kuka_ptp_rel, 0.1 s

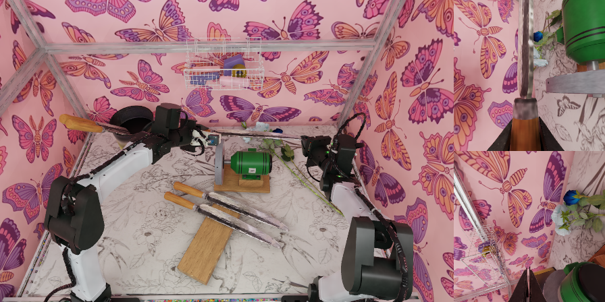R joints -9 85 50 18 -25 89, 457 -307 238, 93 27 -26, -27 3 -96, 2. L joints -26 111 93 -14 16 78, 490 17 237, 61 -61 -50, -60 6 -80, 25. Camera -119 -51 882, 63 0 -77, -1 -100 -1

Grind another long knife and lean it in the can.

R: PTP_REL {A1 -0.04, A2 0.07, A3 -0.12, A4 0.27, A5 -0.05, A6 -0.08}
R: GRIP(0.0)
L: GRIP(0.0)
